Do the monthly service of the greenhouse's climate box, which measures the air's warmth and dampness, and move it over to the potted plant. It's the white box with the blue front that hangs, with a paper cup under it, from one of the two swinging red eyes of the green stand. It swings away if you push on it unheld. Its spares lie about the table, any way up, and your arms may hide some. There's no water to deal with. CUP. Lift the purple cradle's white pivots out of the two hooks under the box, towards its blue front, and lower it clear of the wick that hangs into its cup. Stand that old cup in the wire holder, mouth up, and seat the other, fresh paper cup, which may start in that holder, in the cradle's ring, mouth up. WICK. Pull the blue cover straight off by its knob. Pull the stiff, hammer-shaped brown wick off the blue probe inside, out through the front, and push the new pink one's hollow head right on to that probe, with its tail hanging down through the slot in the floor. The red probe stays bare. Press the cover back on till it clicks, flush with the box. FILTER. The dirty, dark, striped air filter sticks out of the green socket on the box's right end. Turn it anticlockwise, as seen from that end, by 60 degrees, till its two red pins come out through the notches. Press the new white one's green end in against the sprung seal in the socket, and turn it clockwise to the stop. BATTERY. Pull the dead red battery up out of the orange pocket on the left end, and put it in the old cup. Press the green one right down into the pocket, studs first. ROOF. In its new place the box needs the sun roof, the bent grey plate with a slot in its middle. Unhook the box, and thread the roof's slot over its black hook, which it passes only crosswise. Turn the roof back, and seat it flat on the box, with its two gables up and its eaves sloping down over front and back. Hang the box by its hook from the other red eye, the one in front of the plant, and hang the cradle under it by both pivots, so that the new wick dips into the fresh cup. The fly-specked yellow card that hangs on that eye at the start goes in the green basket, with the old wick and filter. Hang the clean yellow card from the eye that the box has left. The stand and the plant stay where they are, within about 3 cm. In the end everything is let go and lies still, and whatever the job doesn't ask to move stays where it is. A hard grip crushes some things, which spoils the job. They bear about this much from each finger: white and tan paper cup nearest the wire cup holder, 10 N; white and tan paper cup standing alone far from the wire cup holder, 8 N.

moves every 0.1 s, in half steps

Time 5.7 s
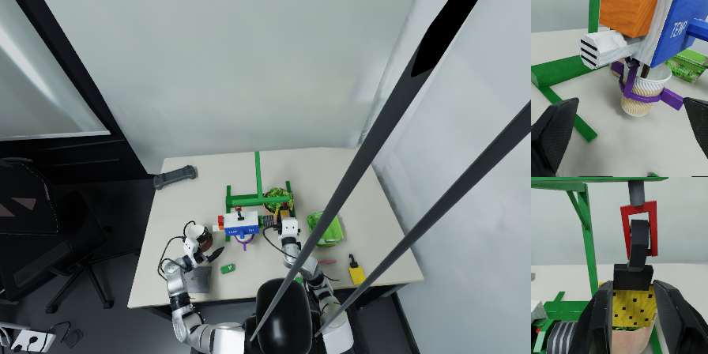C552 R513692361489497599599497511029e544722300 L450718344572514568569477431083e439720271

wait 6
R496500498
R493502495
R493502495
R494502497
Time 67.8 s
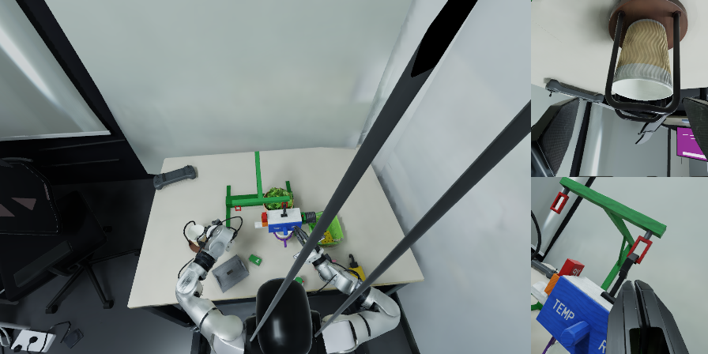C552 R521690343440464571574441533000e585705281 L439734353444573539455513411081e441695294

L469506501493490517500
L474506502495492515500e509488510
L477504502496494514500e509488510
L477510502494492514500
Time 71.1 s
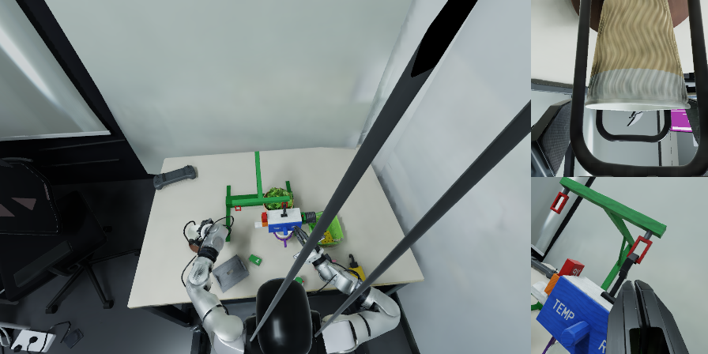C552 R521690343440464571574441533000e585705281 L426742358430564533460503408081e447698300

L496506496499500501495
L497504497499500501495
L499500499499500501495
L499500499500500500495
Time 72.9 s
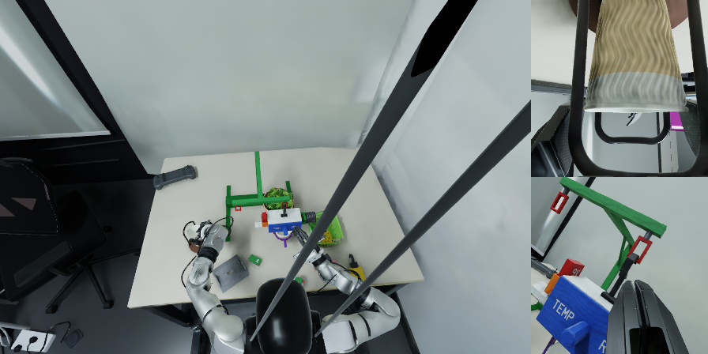C552 R521690343440464571574441533000e585705281 L426742358430563532460502408070e447698299

L500474500
L500462500
L503454503
L503454503
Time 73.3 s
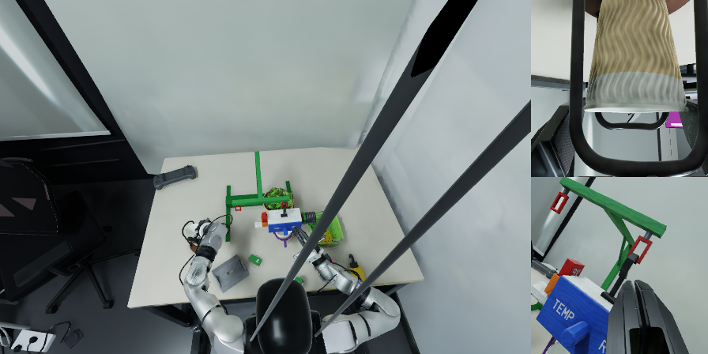C552 R521690343440464571574441533000e585705281 L425737357429563531460501408070e446695299

L503454503
L503454503
L501456501
L500458500
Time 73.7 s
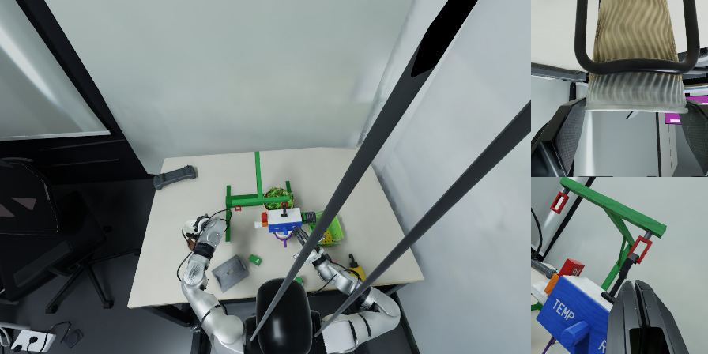C552 R521690343440464571574441533000e585705281 L425729358429562532460502408069e445691299

L503460500
L503460500
L503460500
L503460500
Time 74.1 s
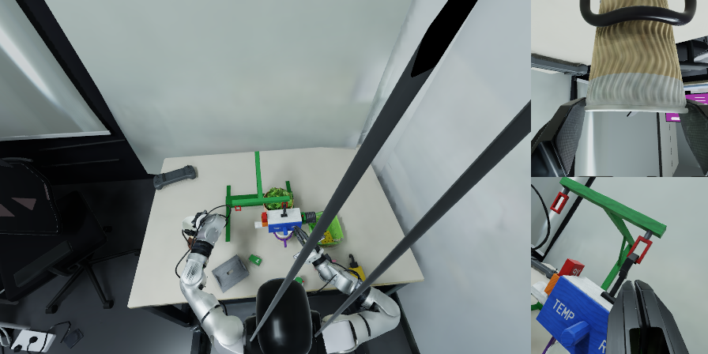C552 R521690343440464571574441533000e585705281 L426723358429562532460502408069e445688299

L501460499
L501460499
L499460499
L500460497
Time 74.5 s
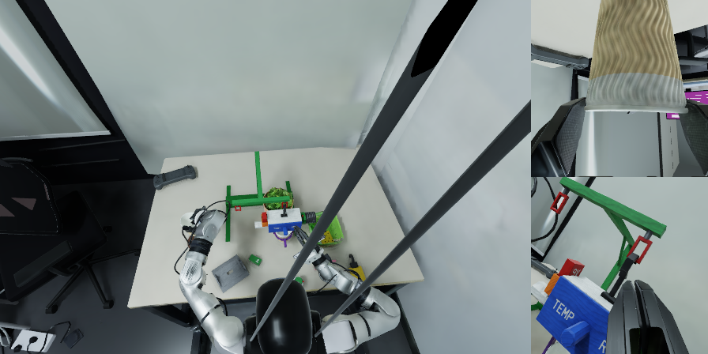C552 R521690343440464571574441533000e585705281 L426716358429562532460502408069e445685299

L500460497
L510464493502506496500
L517468492503512494500e485472481
L529476490506518495500e477474472
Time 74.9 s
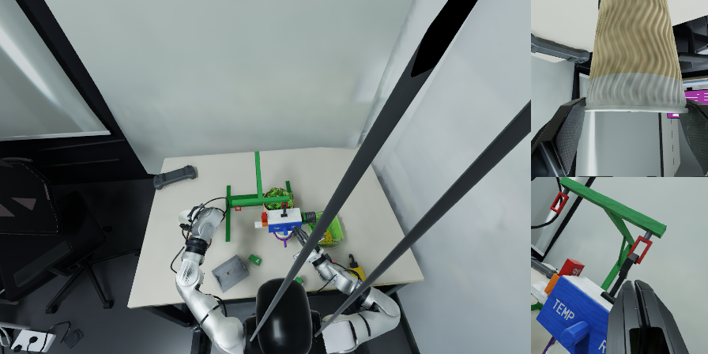C552 R521690343440464571574441533000e585705281 L426709357430563535457504410069e444681297

L539486489506522495500
L542498489503524494500
L544494492505524493500
L547496495505524493500
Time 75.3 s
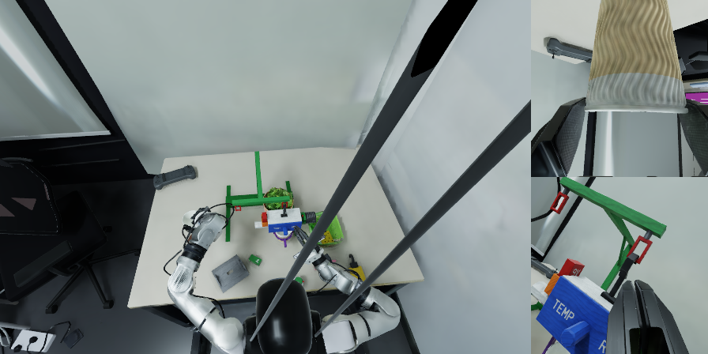C552 R521690343440464571574441533000e585705281 L432707355437563545446506416069e440679292

L545498497506524492500
L551506497506530492500
L558510496505534490500
L570518496503540492500e487496480
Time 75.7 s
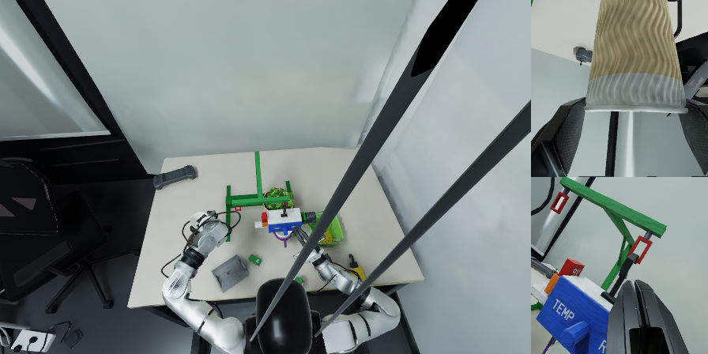C552 R521690343440464571574441533000e585705281 L440708353448564557433510427069e437679289

L578526497502546493500e490498482
L576542491497548497500
L577548487497548497500
L551534491499532499500
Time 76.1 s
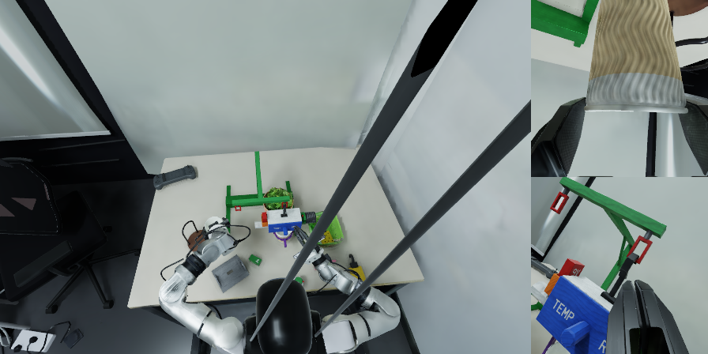C552 R521690343440464571574441533000e585705281 L452715351466566567416512447069e436679287

L547532490499530501500
L552540486496532501500
L545536487496528501500
L546536485494530503500
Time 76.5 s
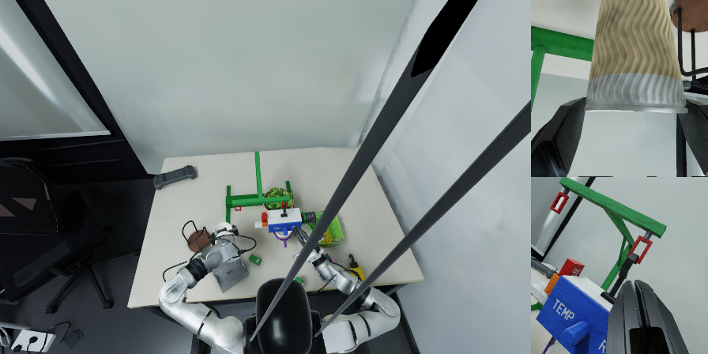C552 R521690343440464571574441533000e585705281 L459721348477567570408510461069e435681287

L552542486496534504500
L547540487496530504500
L554538491497532503500
L563540495497536503500
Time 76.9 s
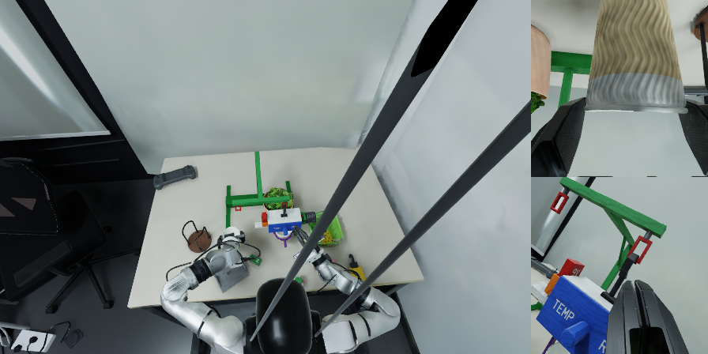C552 R521690343440464571574441533000e585705281 L467728346489569572403507478069e436683288

L554536494497530503500
L555530507500530503500
L564528517503530503500
L561526520503528503500
